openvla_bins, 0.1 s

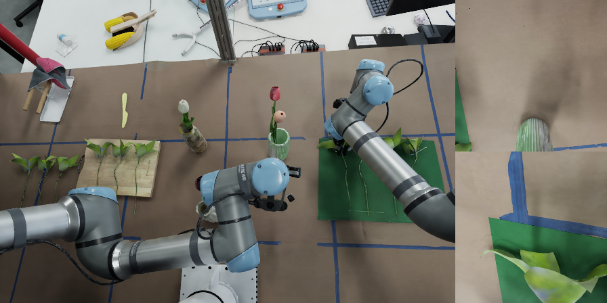R 417 1 1056, -11 87 48, 99 7 10, 21. L 146 53 898, 19 0 98, -98 -8 19, 88. Camera 1093, -15 -33 -93

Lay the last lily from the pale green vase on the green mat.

130 121 122 128 128 128 59 128 128 128 128 128 128 254
